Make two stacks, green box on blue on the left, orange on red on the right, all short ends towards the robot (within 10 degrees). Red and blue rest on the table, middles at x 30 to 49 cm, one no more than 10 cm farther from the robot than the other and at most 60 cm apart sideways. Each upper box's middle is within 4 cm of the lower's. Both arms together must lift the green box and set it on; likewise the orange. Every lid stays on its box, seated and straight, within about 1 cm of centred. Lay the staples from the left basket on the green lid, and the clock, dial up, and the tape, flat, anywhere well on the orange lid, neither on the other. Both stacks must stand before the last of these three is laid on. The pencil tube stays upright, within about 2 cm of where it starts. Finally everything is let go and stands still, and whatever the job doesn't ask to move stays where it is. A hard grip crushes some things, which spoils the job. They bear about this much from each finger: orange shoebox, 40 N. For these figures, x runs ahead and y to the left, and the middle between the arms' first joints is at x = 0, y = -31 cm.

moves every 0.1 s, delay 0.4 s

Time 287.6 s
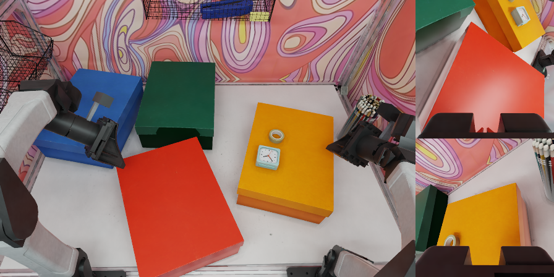C553 R582651359479559578581556480010 L447648344574567500549446432008

R516477514499513506509 L529499523507511497508
R516478513497514507509 L532500524507511497508
R516478513498512506500 L529500522507510497505
R516479513498513506508 L532503520507511497508
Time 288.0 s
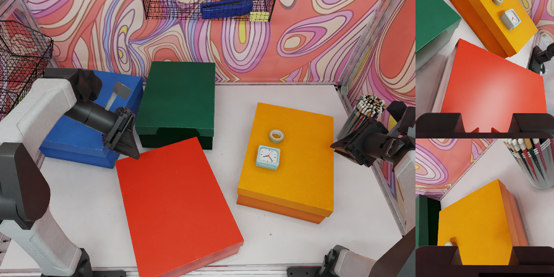C553 R585650359483566574571560464016 L456648351576565495539449424017

R517479513497514507508 L534503520508511496508
R515479513498512505505 L531503519507510496505
R516480514498513505508 L534504517507510497509
R516481513497514506508 L537505518508511497509
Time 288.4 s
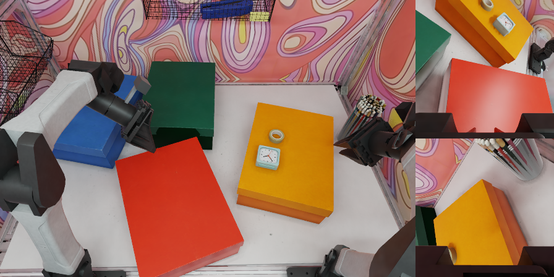C553 R588650359484573567559561447032 L466648357576564490528453416032

R516482513498513505505 L532504516507509497505
R516483513498514506508 L534507515507510498507
R516483513496515507508 L536509517509510498507
R515483514498512505505 L529508516508508498505
